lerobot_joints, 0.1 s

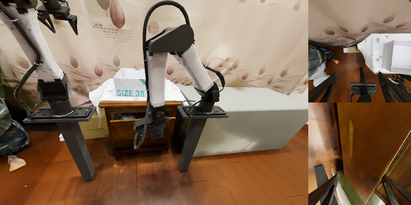R joints 102 137 43 -10 45 10, 70 -82 121, 72 -2 -70, 69 15 71, 92. L joints 14 77 98 -84 6 12, 270 360 564, 46 1 -89, 2 -100 0, 92. Camera -410 9 548, 86 -14 -49, -13 -99 7
{"right_j1.pos": 102.4, "right_j2.pos": 136.7, "right_j3.pos": 42.6, "right_j4.pos": -10.3, "right_j5.pos": 44.5, "right_j6.pos": 10.2, "right_grip.pos": 100, "left_j1.pos": 13.6, "left_j2.pos": 76.7, "left_j3.pos": 97.8, "left_j4.pos": -84.5, "left_j5.pos": 6.1, "left_j6.pos": 11.6, "left_grip.pos": 100}

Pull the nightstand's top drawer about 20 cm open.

{"right_j1.pos": 112.2, "right_j2.pos": 132.4, "right_j3.pos": 46.7, "right_j4.pos": -18.1, "right_j5.pos": 31.8, "right_j6.pos": 22.3, "right_grip.pos": 100, "left_j1.pos": 13.6, "left_j2.pos": 76.7, "left_j3.pos": 97.8, "left_j4.pos": -84.5, "left_j5.pos": 6.1, "left_j6.pos": 11.6, "left_grip.pos": 100}
